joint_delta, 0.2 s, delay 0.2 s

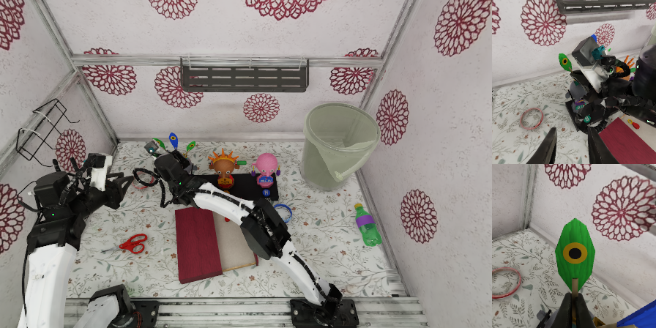R joints 55 140 124 0 30 -14, 461 210 230, 90 40 -20, 45 -81 38, 4. L joints 15 51 52 -27 35 15, 298 286 306, 87 -37 -34, -39 -92 1, 30. Camera -134 -58 887, 64 -1 -77, -1 -100 1

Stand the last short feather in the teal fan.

R501498472545517499496 L500500500500500500501
